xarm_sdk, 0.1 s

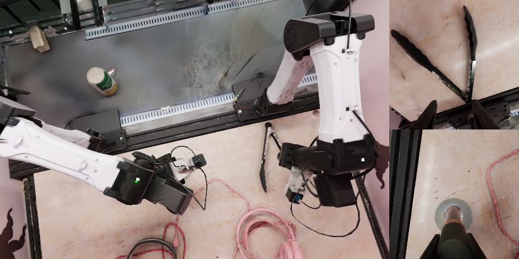R 152 -39 113, -6 34 -94, 98 17 -1, 33. L 197 290 121, 0 -1 -100, -45 -89 1, 44. Camera 147 13 761, -16 4 -99, 23 97 0
right.set_servo_cartesian([151.7, -39.3, 112.7, -179.7, -20.0, 99.9])
right.set_gripper_position(299)
left.set_servo_cartesian([196.8, 289.7, 120.8, 179.6, 0.0, -26.8])
left.set_gripper_position(402)

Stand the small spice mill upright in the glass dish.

right.set_servo_cartesian([151.5, -41.4, 109.2, -179.5, -19.4, 99.4])
right.set_gripper_position(638)
left.set_servo_cartesian([196.8, 289.7, 120.6, 179.5, 0.1, -26.8])
left.set_gripper_position(413)
